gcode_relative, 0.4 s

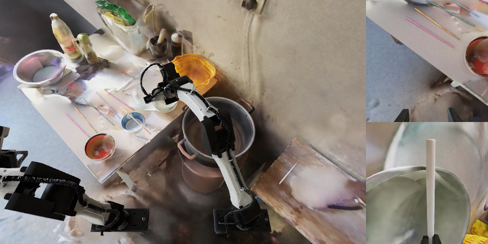R 539 92 88, 45 36 -82, 74 37 56, 4. L 165 522 252, 70 -5 -71, -8 -100 -1, 34. Camera -90 10 877, 52 -1 -86, 0 -100 2

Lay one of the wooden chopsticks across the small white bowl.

T1 G91 G1 X4.4 Y1.0 Z15.7 A1.1 B-1.8 C-0.3 S0.0
T2 G91 G1 X0.0 Y0.0 Z0.0 A0.0 B0.0 C0.0 S34.4
